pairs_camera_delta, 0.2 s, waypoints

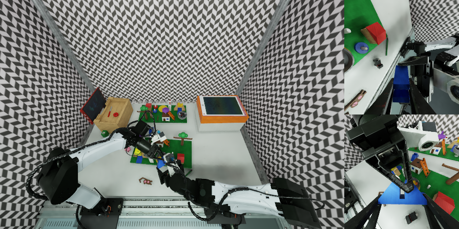R -37 252 627, -58 -27 77, 80 -35 48, 76. L -47 224 638, 80 59 13, 38 -32 -87, 26. Camera 795, -1 -64 -77

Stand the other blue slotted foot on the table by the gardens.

R: position x=+0 y=-1 z=+0 rotation rx=+0.0 ry=-0.1 rz=+0.1 grip=-9 | L: position x=+0 y=+0 z=+0 rotation rx=+0.2 ry=+0.1 rz=-0.5 grip=-12
